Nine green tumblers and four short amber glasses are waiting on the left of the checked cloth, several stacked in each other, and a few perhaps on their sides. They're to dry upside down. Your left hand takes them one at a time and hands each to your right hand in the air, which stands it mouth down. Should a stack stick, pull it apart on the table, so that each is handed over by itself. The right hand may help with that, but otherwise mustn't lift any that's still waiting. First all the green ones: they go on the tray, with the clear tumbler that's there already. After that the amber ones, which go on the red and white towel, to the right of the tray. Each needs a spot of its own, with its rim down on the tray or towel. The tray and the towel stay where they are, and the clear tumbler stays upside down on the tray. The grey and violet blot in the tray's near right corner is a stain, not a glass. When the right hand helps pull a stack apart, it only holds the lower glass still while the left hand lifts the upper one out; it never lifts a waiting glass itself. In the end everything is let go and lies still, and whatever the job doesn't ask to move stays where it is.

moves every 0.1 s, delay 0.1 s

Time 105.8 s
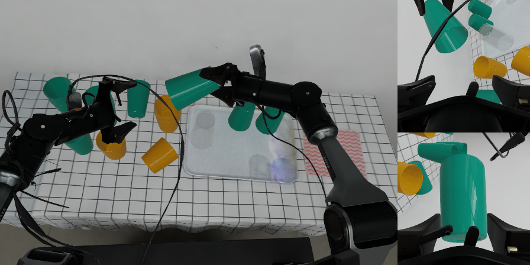C563 R515634354415534539460409492064 L468644339557552563489581443099

R516511517516490483490 L468509497498499521500
R516511518516490483490 L468509498498499521500
R516511519517490483490 L468508498498499521500
R516511519517490483490 L468508498498499521500
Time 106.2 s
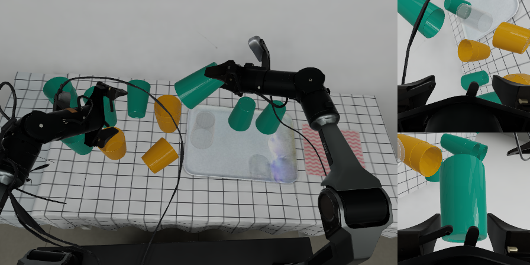C563 R519637360418543537446421472064 L459650337544567560469573440099

R516512520517490483490 L467508499498499520500
R515512520516490483490 L467508500498498520500
R515512520516490483490 L467508501498499521500
R514513520516490483490 L467509501497499521500
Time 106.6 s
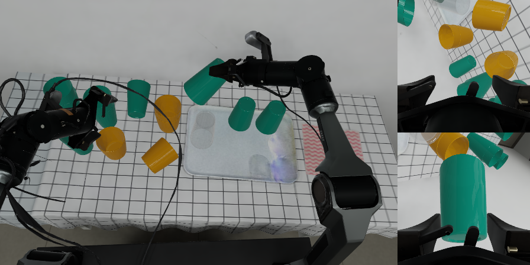C563 R523640366422551536438437454064 L451653336530577557454564438099

R513513519516491483490 L468510502497499521500
R513513518516491482490 L469510502497499521500
R511514515516491482490 L470509502497499521500
R508515513515490482490 L471509503497500521500
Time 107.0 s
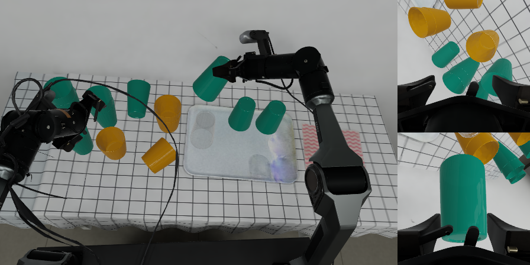C563 R527645373429560538433461436064 L439659335508585552439546436099

R504517509514489482490 L472509503497500521500
R501518506513488482490 L472509503497500521500
R497520500511486481490 L473509503496500521500
R496522496510486481490 L474511502496500521500
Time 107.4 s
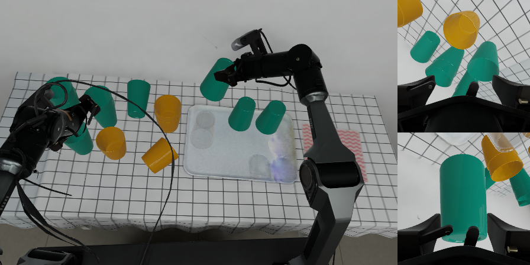C563 R528651375437568538437484424064 L430662336489587549429527435099

R497526493508486482490 L477513502495500520500
R498529492505488484490 L480513502495501520500
R500523494503492490490 L487509502497500514500
R502521497501497494490 L491509502499500510500
